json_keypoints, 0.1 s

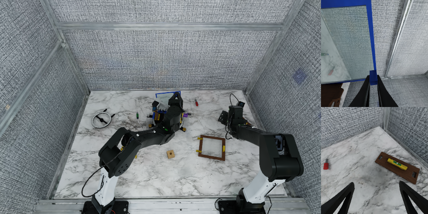R 447 -357 84, 72 -33 -61, -46 -88 -7, 93. L 472 -27 253, 99 -14 6, -5 6 100, 16. Camera -119 60 885, 63 0 -78, -1 -100 0
{"right": {"points": [360.0, -317.4, 157.3, 472.7, -306.7, 88.0, 420.3, -406.9, 80.2]}, "left": {"points": [353.4, -9.8, 246.8, 471.1, -26.0, 271.6, 472.9, -28.2, 235.3]}}

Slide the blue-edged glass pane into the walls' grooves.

{"right": {"points": [385.6, -327.6, 141.8, 494.7, -361.0, 73.5, 409.7, -438.1, 71.9]}, "left": {"points": [352.8, -11.1, 218.7, 470.8, -27.7, 241.0, 472.0, -29.4, 205.7]}}
